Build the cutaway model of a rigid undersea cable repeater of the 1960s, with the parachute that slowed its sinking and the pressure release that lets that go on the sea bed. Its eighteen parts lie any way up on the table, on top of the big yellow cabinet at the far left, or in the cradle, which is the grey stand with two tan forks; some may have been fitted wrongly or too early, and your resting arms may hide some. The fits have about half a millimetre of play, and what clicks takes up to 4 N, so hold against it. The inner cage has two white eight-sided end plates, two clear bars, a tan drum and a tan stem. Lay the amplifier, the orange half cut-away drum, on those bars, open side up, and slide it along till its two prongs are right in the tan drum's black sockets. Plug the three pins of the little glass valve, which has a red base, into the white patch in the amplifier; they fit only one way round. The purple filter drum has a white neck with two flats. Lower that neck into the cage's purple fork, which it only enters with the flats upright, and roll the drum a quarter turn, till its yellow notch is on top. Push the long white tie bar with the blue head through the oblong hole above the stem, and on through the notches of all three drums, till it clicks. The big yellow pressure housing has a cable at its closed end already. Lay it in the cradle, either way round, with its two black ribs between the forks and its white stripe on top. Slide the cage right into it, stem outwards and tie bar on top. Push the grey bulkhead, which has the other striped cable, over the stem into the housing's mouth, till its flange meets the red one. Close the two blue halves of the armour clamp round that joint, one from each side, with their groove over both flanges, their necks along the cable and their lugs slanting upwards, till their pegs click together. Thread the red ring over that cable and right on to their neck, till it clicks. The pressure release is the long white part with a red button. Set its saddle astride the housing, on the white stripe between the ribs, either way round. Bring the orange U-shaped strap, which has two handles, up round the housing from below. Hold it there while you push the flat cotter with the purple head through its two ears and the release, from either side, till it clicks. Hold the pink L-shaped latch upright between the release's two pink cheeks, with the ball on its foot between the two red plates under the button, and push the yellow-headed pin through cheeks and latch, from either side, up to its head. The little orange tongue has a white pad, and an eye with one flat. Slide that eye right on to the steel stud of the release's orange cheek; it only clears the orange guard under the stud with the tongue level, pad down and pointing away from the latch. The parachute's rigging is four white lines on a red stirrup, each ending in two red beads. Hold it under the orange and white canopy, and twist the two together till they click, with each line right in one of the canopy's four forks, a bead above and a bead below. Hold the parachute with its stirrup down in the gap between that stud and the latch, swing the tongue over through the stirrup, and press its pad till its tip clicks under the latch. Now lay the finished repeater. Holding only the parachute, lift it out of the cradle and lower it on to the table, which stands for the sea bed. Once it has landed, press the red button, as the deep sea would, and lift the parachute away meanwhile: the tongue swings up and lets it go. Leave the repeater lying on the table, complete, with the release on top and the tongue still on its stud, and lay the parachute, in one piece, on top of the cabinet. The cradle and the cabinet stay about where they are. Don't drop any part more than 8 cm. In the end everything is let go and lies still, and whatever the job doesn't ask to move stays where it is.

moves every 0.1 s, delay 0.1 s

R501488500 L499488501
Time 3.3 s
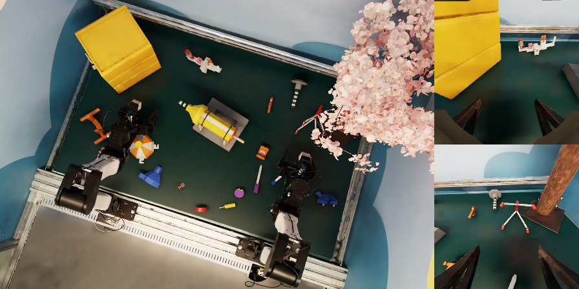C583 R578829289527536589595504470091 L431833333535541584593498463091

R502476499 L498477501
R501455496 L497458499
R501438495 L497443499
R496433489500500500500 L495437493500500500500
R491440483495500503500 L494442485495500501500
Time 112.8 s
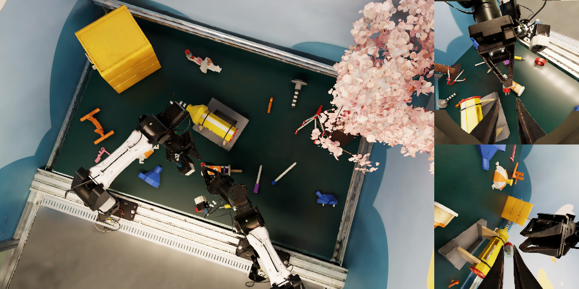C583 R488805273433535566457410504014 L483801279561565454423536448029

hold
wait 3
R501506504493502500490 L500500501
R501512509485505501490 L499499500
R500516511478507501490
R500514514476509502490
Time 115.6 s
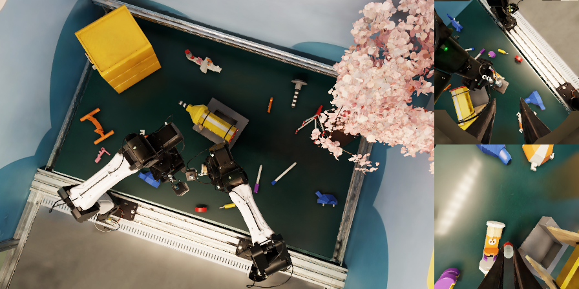C583 R492828278463591520487474596014 L471787265538587469420514442041

R513515484475516493490 L481530493513484526500
R513519484477515493490 L481527495515484524500
R511525486483511494490 L481524497518484522500
R508527490488508496490 L481522499520484521500
R506519493493505498490 L482519501522484518505
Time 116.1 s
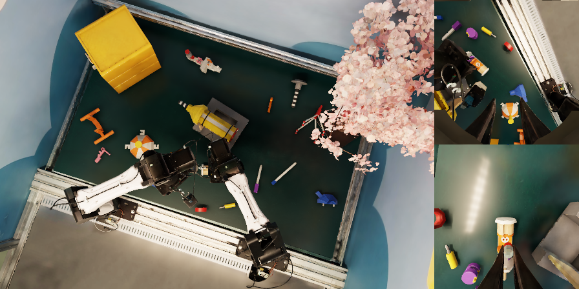C583 R495834275471596504502496600014 L467797259513598483426498433041

R505514494494503498490 L482517503524484516505
R504509495495502498490 L483515505527484514500
R503507496496502499490 L484512507528484511500
R503507496496502499490 L486509508530485508500
R503507496496502499490 L487507510531486505500
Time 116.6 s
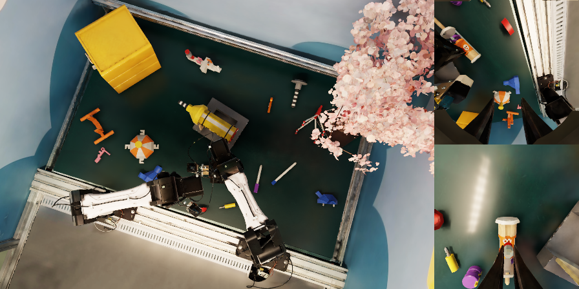C583 R496836274472596503504498600014 L463804255494600507435502424046

R503506496496501499490 L490503510532488502500
R503505496496501499490 L492501511533489499500
R502502497 L495497511533490495500
R501500497 L496495511533491492500
R500499498 L499492511533492489500
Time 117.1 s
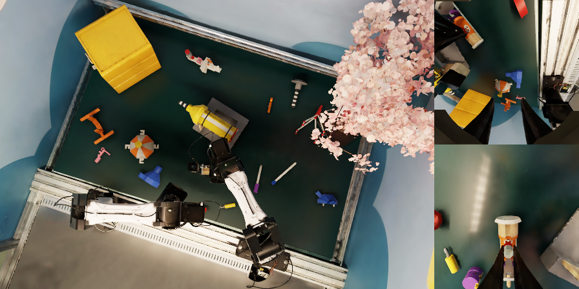C583 R497838274473596500506501600014 L460806252488593536442523422046

L502490511533494486500
R499498500 L507488510532496483500
R499498500 L510488509531497482500
R499498501 L516489507530499480500
R498498501 L520491505529501479500
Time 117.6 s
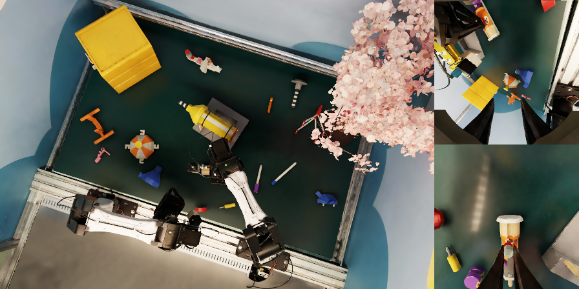C583 R497838273474597500506502600014 L460806251495580560447548430046

R498498502 L530502505529504480500
R498498502 L538510505529505481500
R498498502 L532508506523504485500
R498498502 L531512510519503489500
R499499501 L529515515515503493500
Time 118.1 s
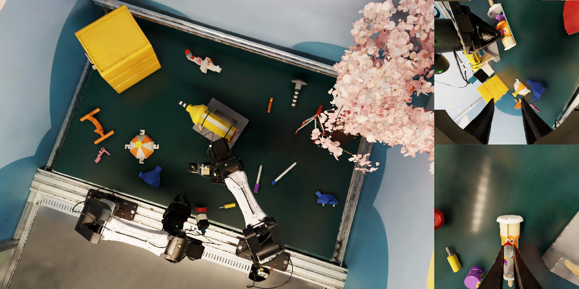C583 R497838273474596499506502600014 L469811250508561579453572449046

L528520517514503497500
L522517516513503499500
L518514515512503500500
L515510514511504500500
L513510514510503500500
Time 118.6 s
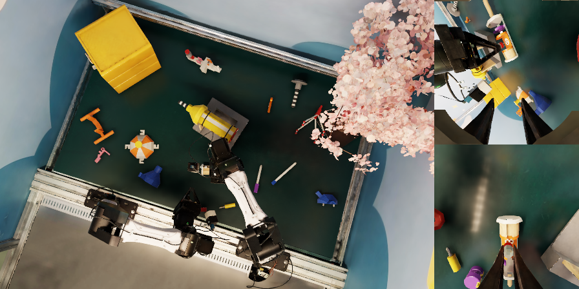C583 R497838273473596500506502600014 L476820253508556583452575454046

L511509514510503501500
L510507512510503500500
L508504511510503500500
L507503510510503500500
L506502510510503500500
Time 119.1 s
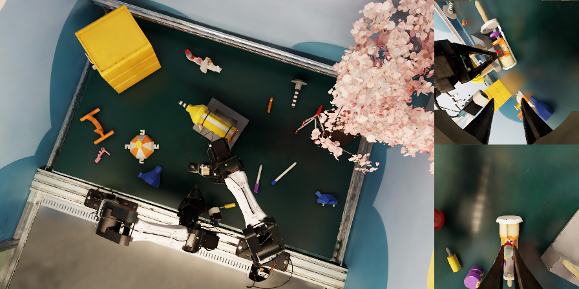C583 R497838273473596500506502600014 L479825256507555583450574456046

L506502511510503501500
L505502511509503501500
L504500510509502500500
L502497508509502499500
L502495507509502499500
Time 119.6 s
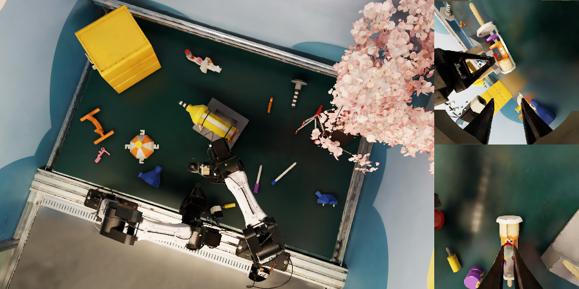C583 R497838273473596500506502600014 L481828257506554584448574456046

L502494507509502499500
L502494507509502499500
L502494507509502498500
L501494506508502498500
L501495505506502498500
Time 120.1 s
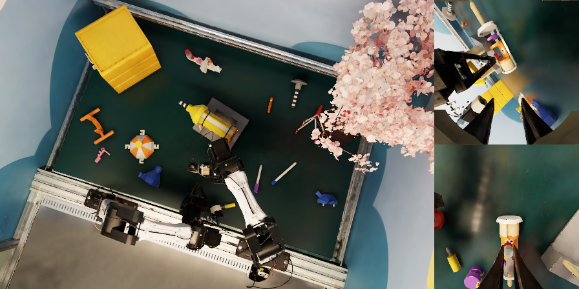C583 R497838273473596500506502600014 L481828257507552585448574458046

L501496503504501498500
L502497501
L501498500
hold
hold
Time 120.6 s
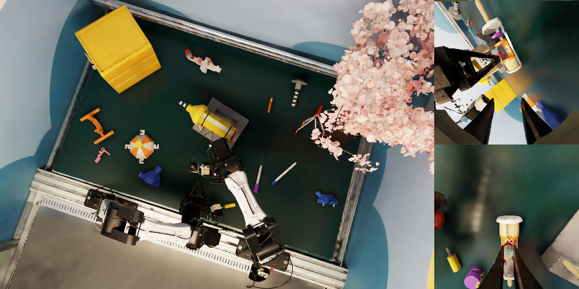C583 R497838273473596500506502600014 L481827259509547588448577464046

hold
R501502501
R501505502
R502507503
R502509503
R502508503
R501507503
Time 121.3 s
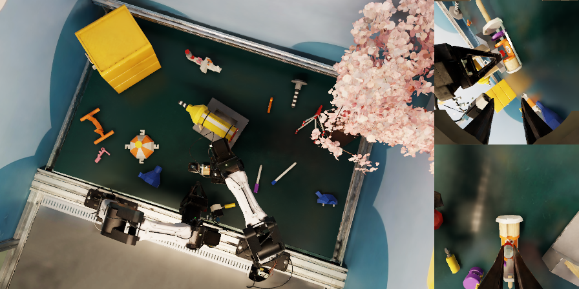C583 R497839273473596500506502600014 L481827259509547588449578464046

R501505502
R501504502
R501504502
R501504501
R500503501
hold
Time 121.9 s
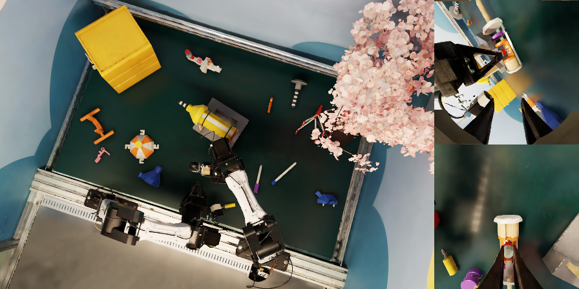C583 R497840274473596500506502600014 L481827259509547588449578464046

hold
hold
hold
R499502500
R498505500
R498507499
